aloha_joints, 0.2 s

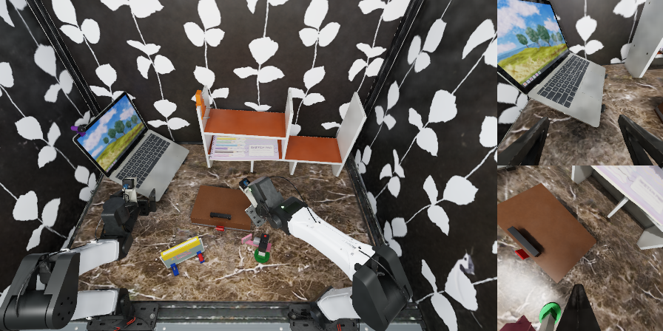R joints 38 79 58 -31 9 -7, 305 -100 149, 58 24 -78, 60 -77 21, 0. L joints 1 76 19 42 -3 6, 372 322 133, 96 7 -26, 4 -99 -11, 96. Camera -131 -64 882, 65 -1 -76, 0 -100 2
[0.022, 1.319, 0.324, 0.732, -0.052, 0.112, 1.00, 0.657, 1.377, 1.006, -0.547, 0.155, -0.129, 0.00]

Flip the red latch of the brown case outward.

[0.022, 1.319, 0.324, 0.732, -0.052, 0.112, 1.00, 0.738, 1.480, 1.161, -0.672, 0.099, -0.158, 0.00]
